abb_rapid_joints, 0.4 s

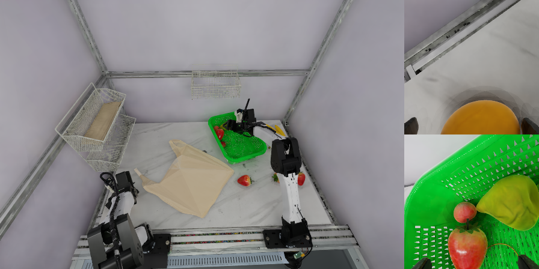R joints 11 137 111 -16 -23 25, 610 -122 97, 60 51 -62, 14 -83 -54, 76. L joints 24 65 23 -22 -26 -24, 183 466 39, 18 56 -81, 83 -53 -18, 91. Camera -123 75 860, 66 -2 -75, -3 -100 0
T_ROB_R: MoveAbsJ [11.0,136.8,111.2,-16.3,-22.5,24.8], vmax, fine, tool0;
T_ROB_R: g_MoveTo 76.0;
T_ROB_L: MoveAbsJ [24.4,65.4,23.2,-21.8,-26.0,-24.0], vmax, fine, tool0;
T_ROB_L: g_MoveTo 91.4;

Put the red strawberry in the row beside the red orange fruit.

T_ROB_R: MoveAbsJ [13.7,141.2,113.0,-12.7,-20.5,26.6], vmax, fine, tool0;
T_ROB_R: g_MoveTo 75.3;
T_ROB_L: MoveAbsJ [21.2,60.4,28.0,-33.3,-27.3,-27.4], vmax, fine, tool0;
T_ROB_L: g_MoveTo 92.4;
